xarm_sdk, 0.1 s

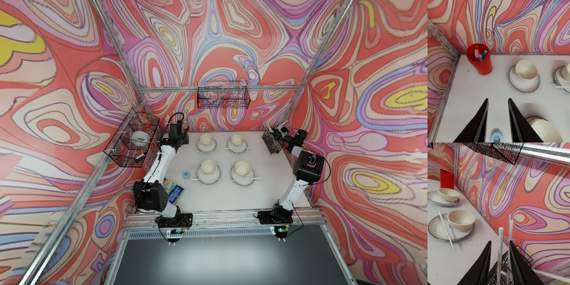R 530 -392 221, 75 65 -5, 61 -67 41, 29. L 447 271 264, 77 0 -64, 1 -100 0, 30. Camera -125 76 882, 64 -2 -76, -3 -100 0
right.set_servo_cartesian([530.3, -391.5, 220.5, 97.1, -65.3, 124.4])
right.set_gripper_position(265)
left.set_servo_cartesian([447.0, 270.8, 264.5, 179.6, -50.2, 0.9])
left.set_gripper_position(278)

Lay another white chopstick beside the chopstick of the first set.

right.set_servo_cartesian([538.4, -385.4, 217.7, 100.2, -66.9, 120.6])
right.set_gripper_position(271)
left.set_servo_cartesian([447.1, 271.0, 264.3, 179.6, -50.3, 0.9])
left.set_gripper_position(279)
